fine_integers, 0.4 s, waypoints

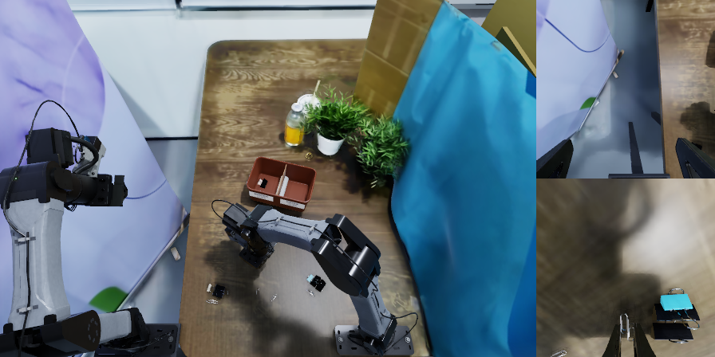R 220 -4 19, -2 0 -100, 81 -58 -1, 13. L 274 352 312, 46 0 -89, 0 -100 0, 92. Camera -111 -20 965, 55 -1 -84, 0 -100 1
21984,-430,1922,-27848,-14348,202,1260,27423,35218,31206,-30512,55,-7391,9192

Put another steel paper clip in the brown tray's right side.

22278,-108,3985,-27833,-13974,-585,2598,27440,35205,31233,-30506,67,-7413,9220
